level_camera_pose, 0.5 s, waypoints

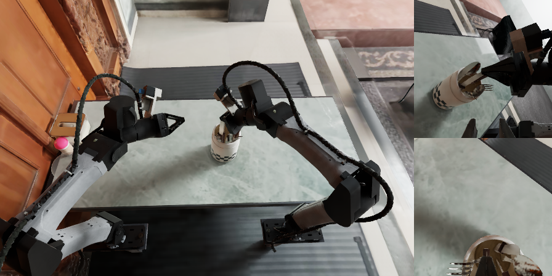R 64 658 470, -54 71 45, 67 3 74, 2. L -77 585 408, 80 34 49, 56 -72 -41, 23. Camera 892, 1 86 51, 100 -1 0
R516664367446571545567503574002 L481646352580534549556428459023

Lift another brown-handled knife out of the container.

R519647368443569546566505575000 L481646352580534549556428459024
